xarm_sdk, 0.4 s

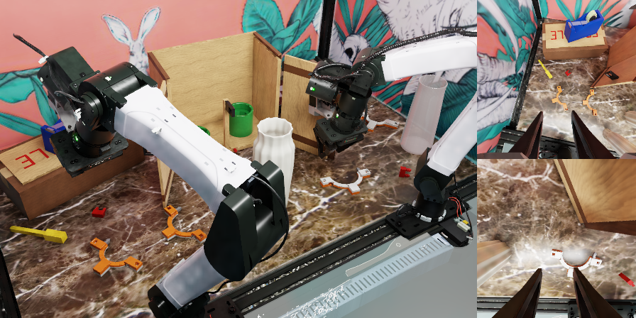R 204 -173 99, 25 2 -97, -3 -100 -3, 47. L 225 370 276, 60 11 -79, 18 -98 -1, 43. Camera -474 480 797, 67 -40 -62, -51 -86 0
right.set_servo_cartesian([203.8, -172.7, 98.8, -178.4, -14.6, -2.4])
right.set_gripper_position(412)
left.set_servo_cartesian([225.3, 369.5, 275.7, -179.5, -37.5, 9.8])
left.set_gripper_position(374)

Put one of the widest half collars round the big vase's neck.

right.set_servo_cartesian([165.2, -194.1, 84.1, -180.2, -12.3, -8.1])
right.set_gripper_position(422)
left.set_servo_cartesian([225.1, 369.5, 275.6, -179.5, -37.5, 9.8])
left.set_gripper_position(368)
